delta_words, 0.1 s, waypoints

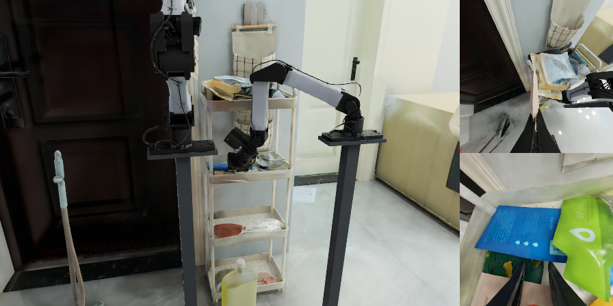R 15 552 1308, -32 71 63, 95 21 24, 37. L -126 38 1153, 17 63 76, 98 -3 -19, 4. Camera 574, 0 34 94, 100 0 0

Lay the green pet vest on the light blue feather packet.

R right 3 down 9 away 3 tipaway 1 ccw 1 tipright 2 close 1 L right 0 tipaway 0 close 4
